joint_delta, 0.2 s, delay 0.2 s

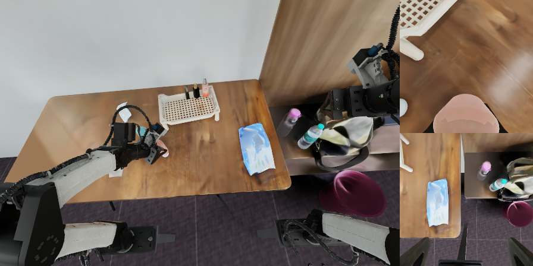R joints -12 76 98 -84 -6 -11, 272 -352 321, 48 1 -88, 0 -100 -1, 94. L joints -8 85 39 -11 24 31, 321 199 65, 43 -46 -78, -72 -70 2, 38. Camera 0 1 700, 51 5 -86, -4 -100 -8

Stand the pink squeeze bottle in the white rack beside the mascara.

L499448553402496501492
